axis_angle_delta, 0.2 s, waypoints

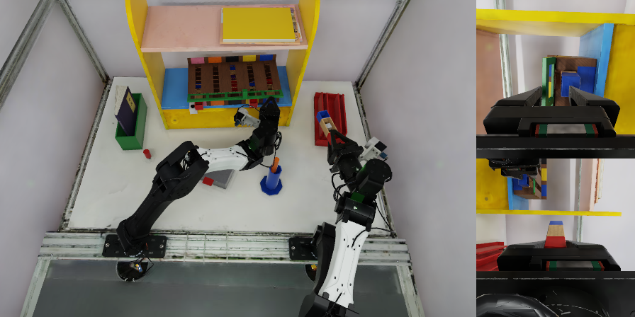R 256 -300 298, 97 26 -4, 3 2 100, 24. L 448 -140 212, 99 -14 4, 3 -4 -100, 35. Camera -198 -24 969, 49 -1 -87, 1 -100 1

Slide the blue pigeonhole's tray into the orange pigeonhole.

right position: 0.1 -0.1 -0.5; rotation: 0.40 0.91 0.00 1.1; gripper: 1.9
left position: 2.0 0.4 -1.4; rotation: 0.73 0.68 -0.06 2.1; gripper: 3.6
